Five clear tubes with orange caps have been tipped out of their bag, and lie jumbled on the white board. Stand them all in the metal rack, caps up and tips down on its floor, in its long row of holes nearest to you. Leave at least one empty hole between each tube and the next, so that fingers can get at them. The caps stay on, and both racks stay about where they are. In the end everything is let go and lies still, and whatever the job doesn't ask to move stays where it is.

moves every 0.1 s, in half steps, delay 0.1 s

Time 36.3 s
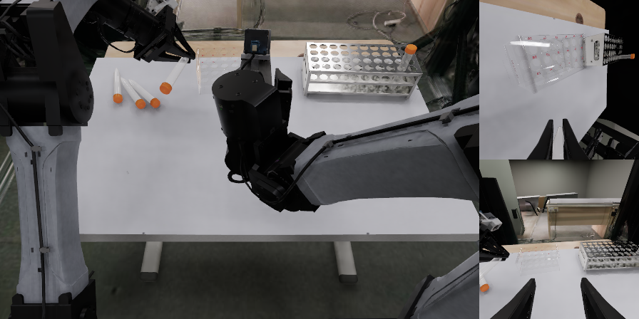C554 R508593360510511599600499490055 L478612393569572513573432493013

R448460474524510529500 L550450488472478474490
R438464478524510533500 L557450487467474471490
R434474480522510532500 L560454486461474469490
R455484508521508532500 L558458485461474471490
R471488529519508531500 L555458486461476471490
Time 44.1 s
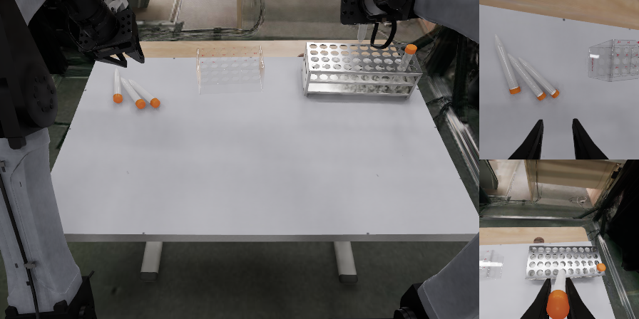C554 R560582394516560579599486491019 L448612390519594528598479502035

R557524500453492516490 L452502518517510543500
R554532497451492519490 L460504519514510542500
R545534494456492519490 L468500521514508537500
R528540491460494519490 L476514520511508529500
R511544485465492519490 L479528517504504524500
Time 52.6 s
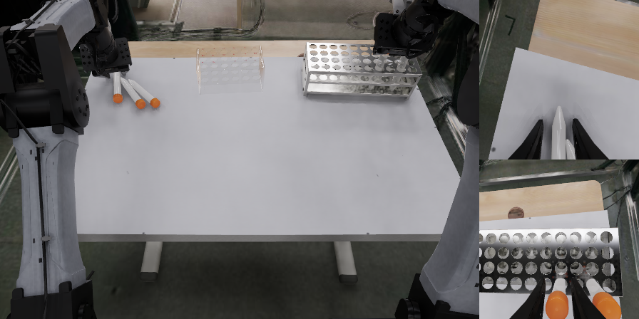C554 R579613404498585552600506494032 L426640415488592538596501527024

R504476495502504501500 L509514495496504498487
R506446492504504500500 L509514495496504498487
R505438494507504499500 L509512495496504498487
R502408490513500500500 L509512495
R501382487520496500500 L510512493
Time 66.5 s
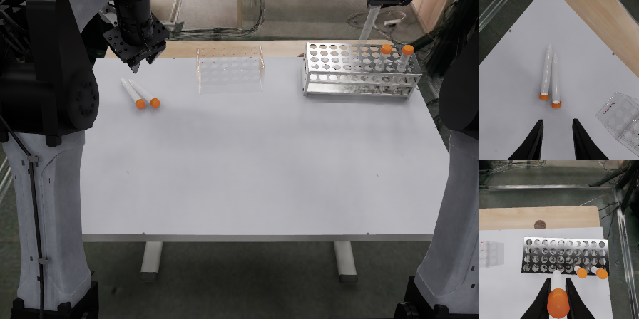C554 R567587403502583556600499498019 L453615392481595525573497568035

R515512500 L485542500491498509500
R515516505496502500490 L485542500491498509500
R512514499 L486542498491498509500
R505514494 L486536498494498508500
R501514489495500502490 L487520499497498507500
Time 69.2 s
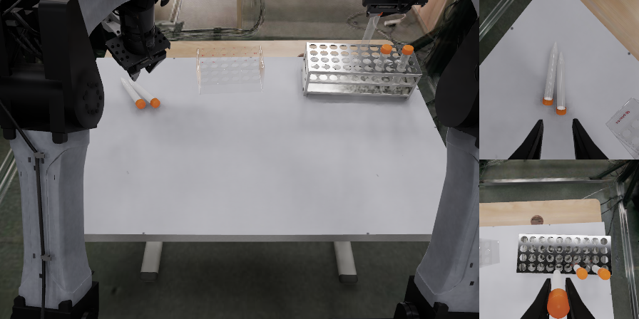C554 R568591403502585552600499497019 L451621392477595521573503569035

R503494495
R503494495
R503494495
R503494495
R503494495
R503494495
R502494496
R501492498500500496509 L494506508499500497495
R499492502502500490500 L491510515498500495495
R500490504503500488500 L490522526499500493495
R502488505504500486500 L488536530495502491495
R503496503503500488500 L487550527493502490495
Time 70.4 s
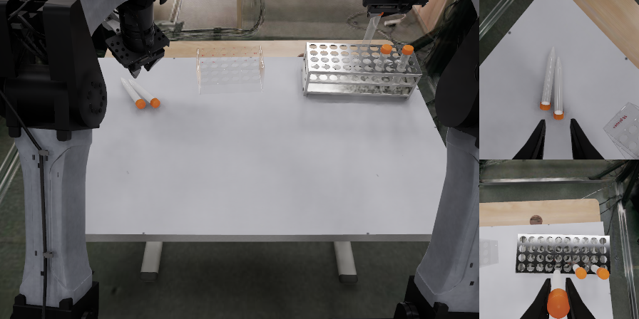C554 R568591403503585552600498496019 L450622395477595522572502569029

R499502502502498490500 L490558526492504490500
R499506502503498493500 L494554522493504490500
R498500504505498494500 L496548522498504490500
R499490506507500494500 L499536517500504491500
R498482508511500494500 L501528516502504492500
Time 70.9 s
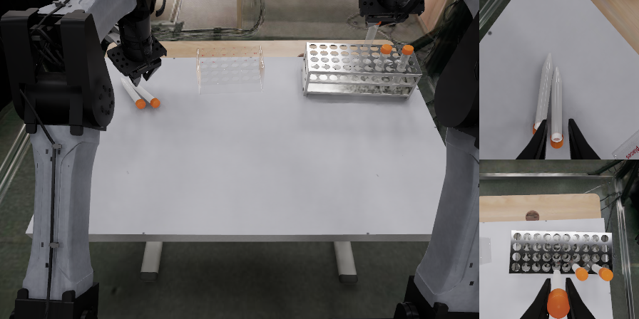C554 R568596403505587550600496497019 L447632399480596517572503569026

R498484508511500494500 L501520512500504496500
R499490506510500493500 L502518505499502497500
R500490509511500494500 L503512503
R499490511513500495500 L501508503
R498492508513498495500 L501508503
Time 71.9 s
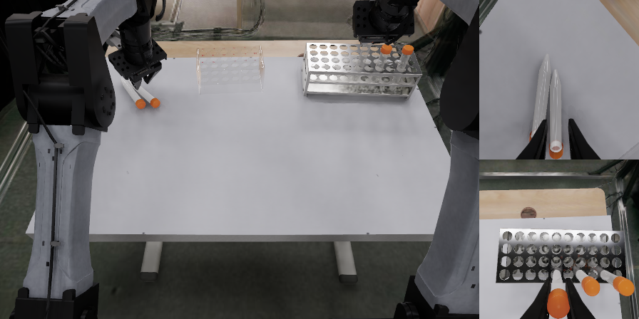C554 R569607403505586551600496496019 L447634399480597517573503569026

R499500511511500494500 L502508501
R499498511511500494500 L503508499
R498486508511500494500 L501508498
R497474503511500494500 L501508498
R497476505509500495500 L501508498
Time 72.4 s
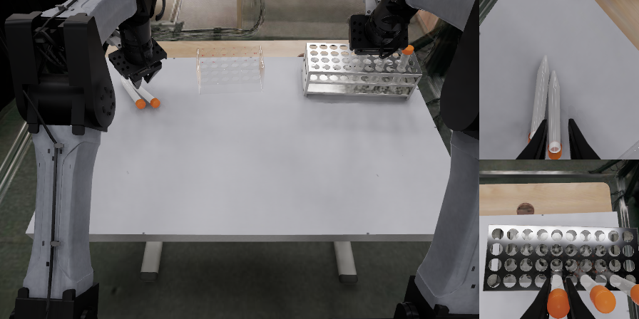C554 R569613403505585552600496496019 L447634400481596518573502569026

R497480505506498496500 L501508498
R497486505 L501508498
R497492505503498497500 L501508498
R497498505503498499500 L501508498
R496504505500498500500 L501508498
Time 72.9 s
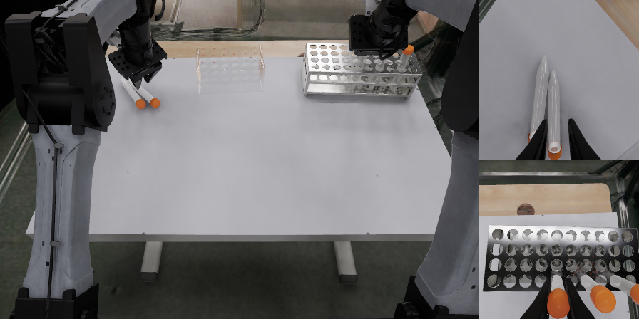C554 R569613403506585552600496496019 L447634400481597518573502568026

R496506505 L501506498
R496504505
R496504505
R496506505
R496506505
R496504505
R496504505
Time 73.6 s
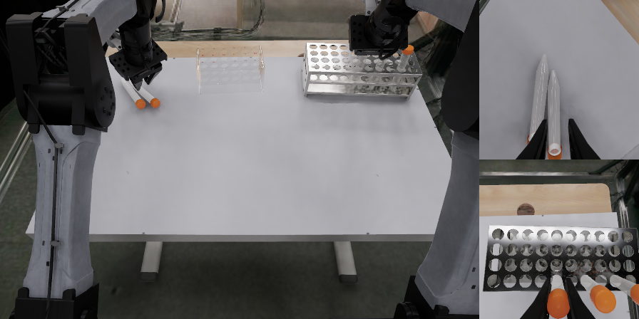C554 R569613403506585553600496496019 L447635400481597517573502568026

R496504505
R496504505
R495504506
R496504505
R495504506
R496504505
R496506505
R496504505 L498504499
R496504505 L497510501
R495504506 L495514502
R496504505 L493512506
R496504505 L492516507
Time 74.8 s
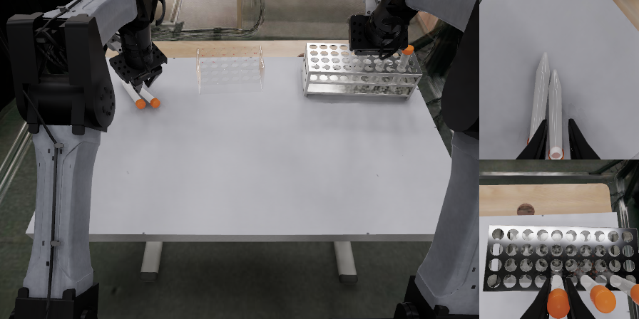C554 R569613403506585553600496496019 L447637399481597516573502568026

R496504505 L495518506
R496504505 L497516505
R495504506 L500516504
R497504505 L497516505
R497504505 L497516505500498500500
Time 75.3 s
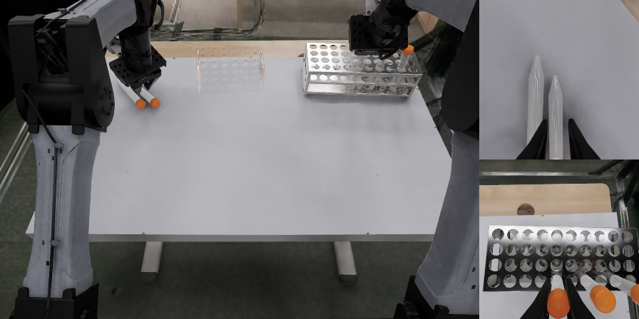C554 R569613403506585553600496496019 L446640400481597517573502568026

R497504505 L498516504
R497504505 L500510504
R497504505 L502508505
R497504505 L502508505
R497504505 L502508505
R498502504 L501508503
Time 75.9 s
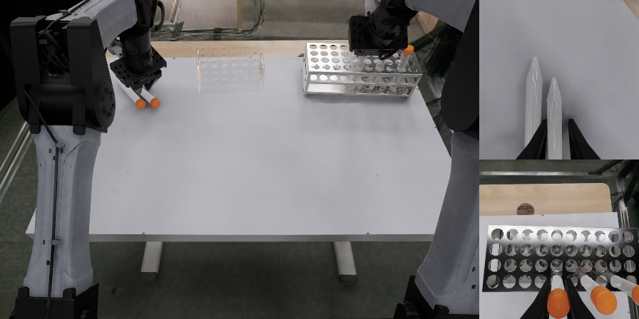C554 R569613403506585552600496496019 L446640400481597517573502568026

R498502504 L501508503
L501508503
L501508503
L501508503
L501508503
L501508503
L501508503
L501508503
L501508503
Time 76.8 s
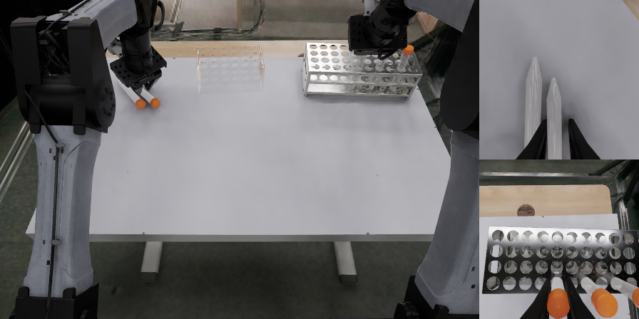C554 R568613404505585553600496497019 L446640401481597517573502568026

L501508503
L502508501
R500502500498500499514 L496494500504500500500
R500502500500502500513 L491480500507500499500
R501500498500502500508 L493496497503500499500
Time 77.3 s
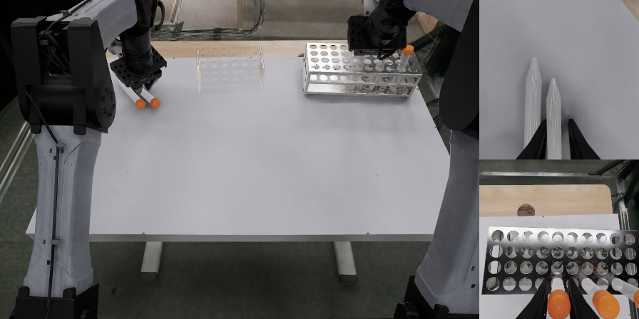C554 R568614404505585552600496497028 L446640401481597517573502568026

R501492498 L494514495498498499500
R501460494504502500500 L494514495498498499474
R500430491509502500500 L494512495498498499474
R499404484511502501500 L497512497498500499486
R498384477514502504500 L498512495498500499486
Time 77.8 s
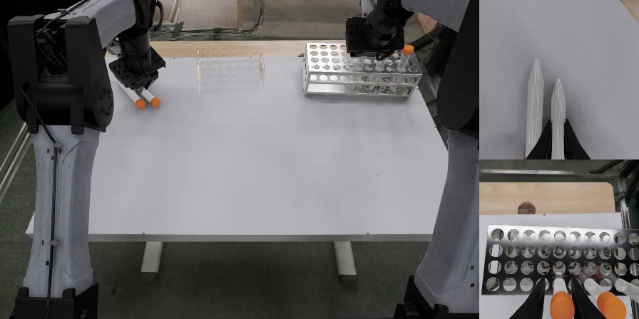C554 R567614404505585552600496498032 L445640401481597518573502569014

R498372466519502511523 L500512496498500499486
R499370460524504515523 L498512495
R473376450525502523512 L500474496503500499490
R446394440523500526500 L500436496505500498490
R431416439521500530500 L502410492508496493490
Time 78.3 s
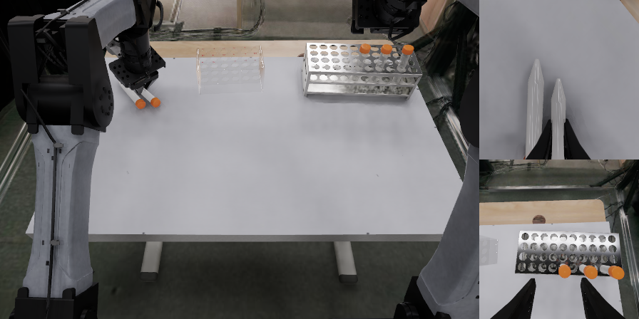C554 R565594397500579561600502498055 L445640401481597518573502569014

R424430445523500531500 L503382488510494487490
R437444460520500527500 L502378492513492486490
R438452462520502527500 L510360492519486478490
R435454463522502528500 L519352487519482469490
R443458465521502525500 L523368484518482471490
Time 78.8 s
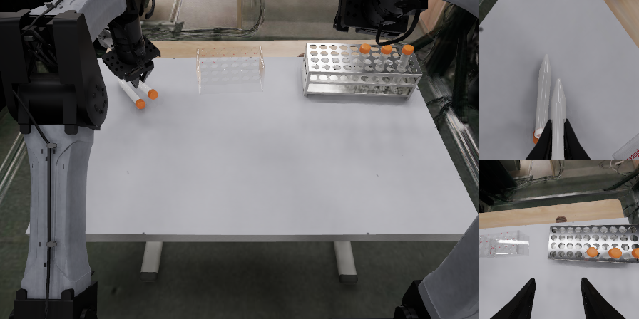C554 R551590388488574566599516500055 L446630398489598517569495572014

R441452466523500526500 L542374482514482469490
R444446469522502528500 L560386475511482467490
R444452468520502527500 L571392476512484466490
R434452463521500530500 L584400471509480462490
R429452458522500532500 L598406468509480458490
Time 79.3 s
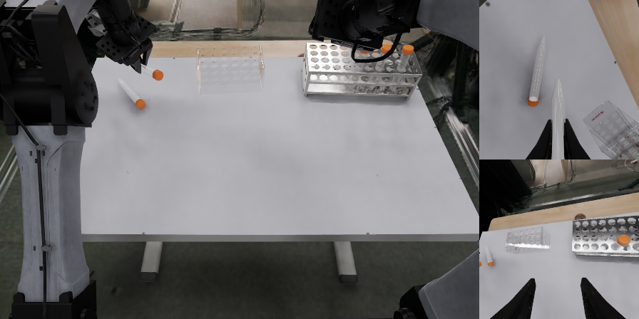C554 R540588382478568571596527503055 L452619396503598520560482578014

R443454465520500529500 L589420471506482463490
R443450467519500531500 L590432467502482461490
R441450466520500533500 L592434472502480461490
R448458465517500530500 L582436474503480464490
R443458467516500532500 L592428478502480461490
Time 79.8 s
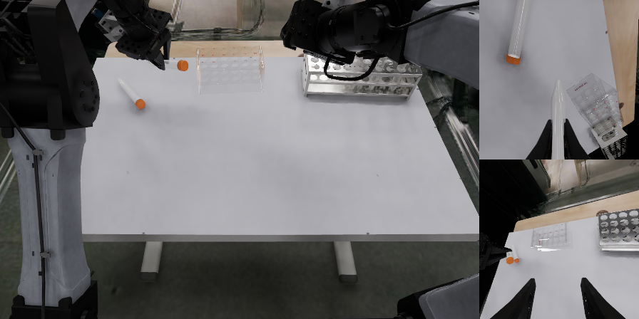C554 R525586374466558574590542509055 L468614391522596518544474586014

R443456476516500532500 L596424478503480460490
R452460480515502529500 L586426480504482462490
R451484491510500527500 L589428475500484462490
R452502504506500525500 L591424476499484460490
R458510509505498522500 L580428480499486464490
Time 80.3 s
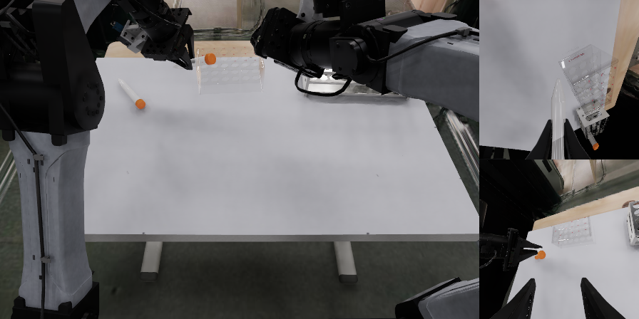C554 R515585371457551574584553512055 L481611389537592517530471591014

R467518520503500521500 L579430477498486466490
R480512524504500520500 L573428476497488468490
R488496521507500519500 L558432479499490473490
R486482520510500516500 L553432481502492477490
R484474519512500512500 L546434482501492478490
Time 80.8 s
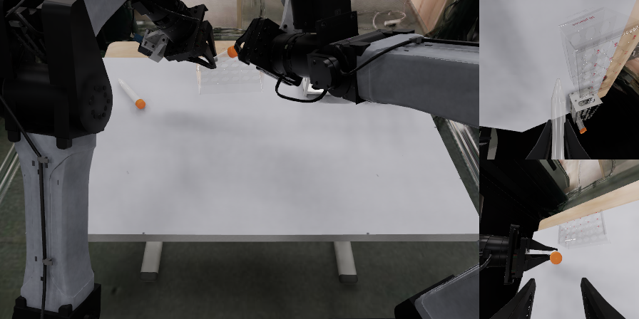C554 R509591375452548573579560513055 L492609387549586514518474595014

R489476515509500509500 L539436483504496482490
R497478512507502508500 L528446487504498486490
R499472506508502506500 L518454489506498492490
R502468505508502506500 L513462491505500494490
R505470504508504506500 L510466492504500495490
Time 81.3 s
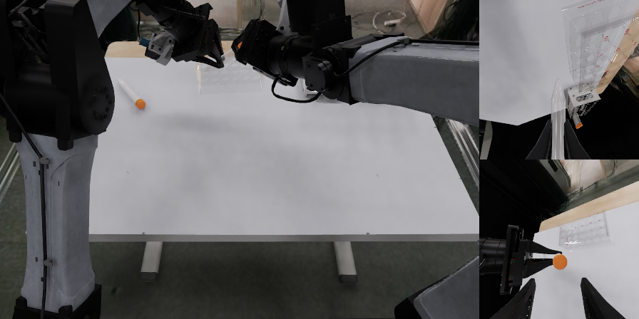C554 R508593376451547574578561513055 L495608386552584514514475596014

R505472504509504504500 L510470492
R506474505507504503500 L508476493503500497490
R505476503507504503500 L508478493
R505476503507504503500 L508476493
R505476503507504503500 L508476493
R507476503507504503500 L508476493
R507476503507504503500 L508476493
R505476503506502505500 L508476493
R505478503506502505500 L508476493
R505478503506502505500 L508476493
R505478503505502504500 L507474494
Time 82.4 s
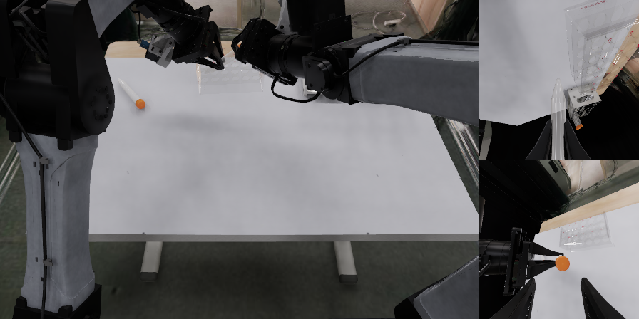C554 R508592377451546574578561513055 L495608386552584513513476596014

R506480501505502504500 L506474496
R506480501505502504500 L505480498
R506480501505502504500 L503484497
R506480501505502504500 L503484497
R504480500505502504500 L505484498
R503480499 L504484500
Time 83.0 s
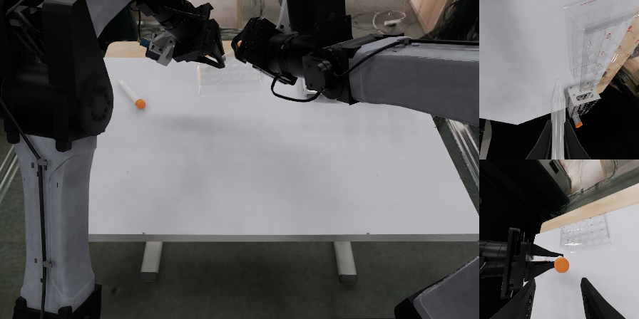C554 R508592377451546574578561513055 L496607386553584514513476596014

R503482499 L503484499
R503484499 L503484499
R503484499 L503484499
R503484497 L505484498
R503484497 L503484499
R503484497 L503484499
R502484496 L504484500
R503484497 L503484499
R503484497 L503484499
R503484497 L504484500
R497486507 L503488499
R492488516506500505500 L501492498501500498490
R486500526506498505500 L501492498
R479512536505498504500 L501490498
R473524538 L503490499
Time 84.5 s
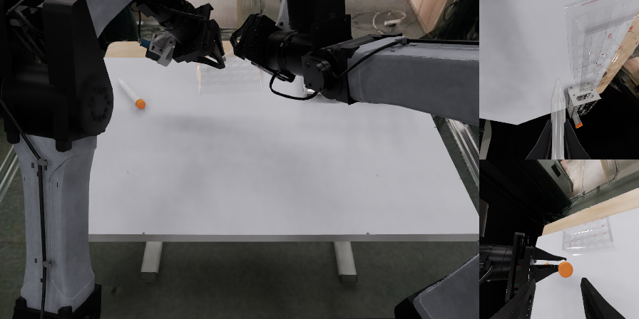C554 R507591379451543576577562514055 L496607386553584514513476596014

R472522536501496503500 L503490499
R477510531 L503490499
R478502527 L501490498
R487502518501498503500 L501490498
R496510509498500499500 L503490499
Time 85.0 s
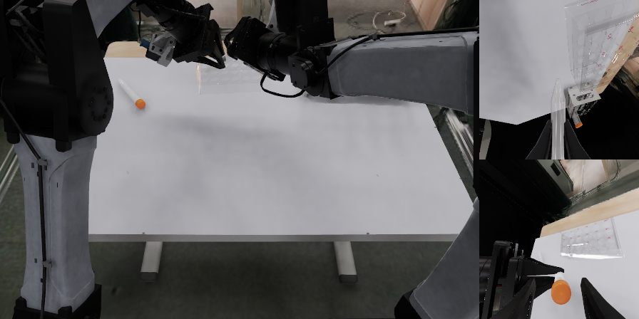C554 R504595385451543575577562514055 L496607386553584514513476596014

R497510505498500499460 L501490498
R497510505498500499460 L501490498
R498510504498500499463 L501490498
R495506502500498500480 L503492497
R494506504500498500481 L503492499
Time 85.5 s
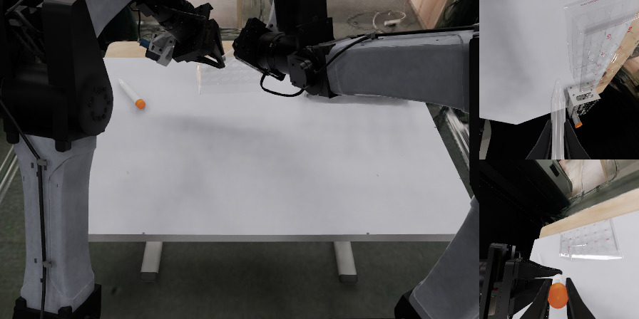C554 R504596385452544576577562513020 L495607386553584514513476596014

R494508504500498500481 L503492497
R494506504 L503492499
R495506502 L503492499
R495506502 L503492499502502501522
R495506502 L503492499502502501522
R495506502 L503492499502502501518
R495508502 L501492498
R495508502 L490472498503500499500
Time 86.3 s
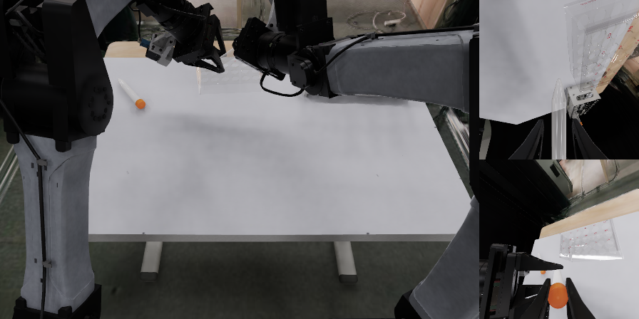C554 R504596385451543576577562514020 L496607386553584514513476596035

R495508502 L479454497505500498500
R507504503 L466432493507500499500
R520500505497496501490 L457414489510502498500
R535484510501498498490 L434416489516506512500
R547468513503498495490 L422428488523510526500
